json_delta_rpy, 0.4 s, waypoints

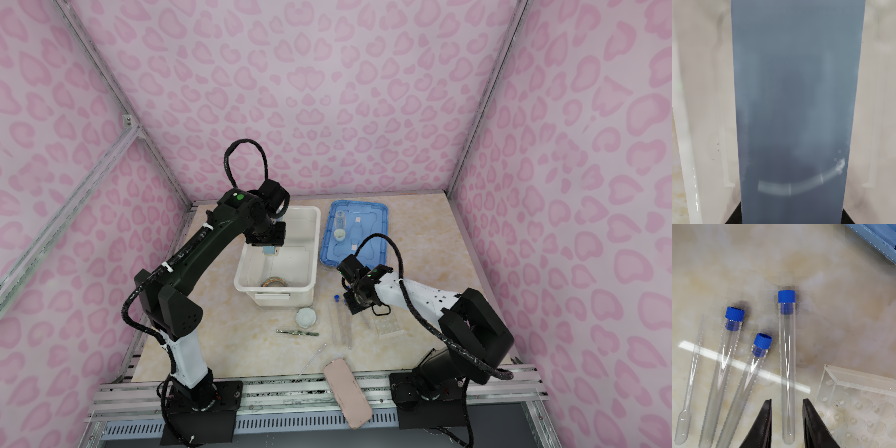R 229 -137 59, 23 10 -97, 39 -92 0, 23. L 360 114 218, 28 -1 -96, -7 -100 -1, 39. Camera -136 -77 896, 63 0 -77, -4 -100 -3

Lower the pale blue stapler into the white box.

{"right": {"position": {"x": 16.1, "y": 7.3, "z": -32.0}, "rotation": {"roll": -0.4, "pitch": -0.1, "yaw": 0.0}}, "left": {"position": {"x": 48.2, "y": 30.3, "z": -131.0}, "rotation": {"roll": 9.6, "pitch": -3.5, "yaw": 0.1}, "grip": 0.30}}
